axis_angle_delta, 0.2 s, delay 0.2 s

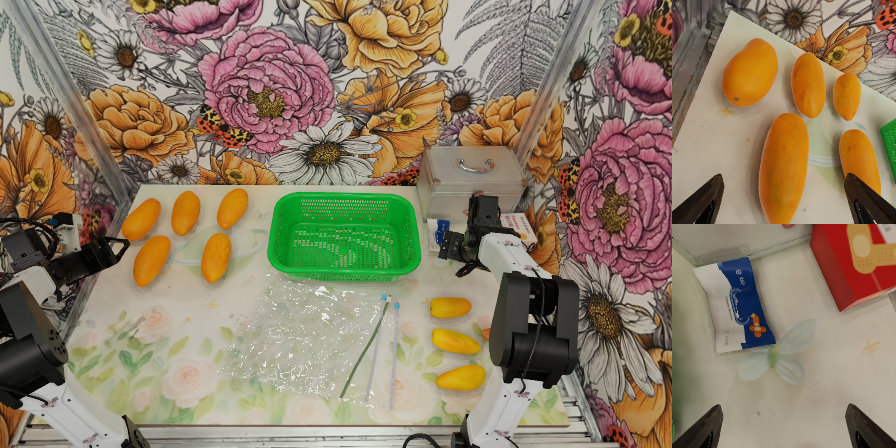R 443 -381 88, 49 -14 -86, -32 -95 -4, 89. L 438 470 122, 80 -27 -53, 2 -87 49, 89. Camera -136 -47 878, 65 -2 -76, -1 -100 1

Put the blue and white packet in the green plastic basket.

right position: 5.7 2.2 -0.4; rotation: -0.21 -0.63 0.75 19.0; gripper: 9.0
left position: 0.0 0.0 0.0; rotation: -0.84 -0.53 -0.12 0.1; gripper: 8.8
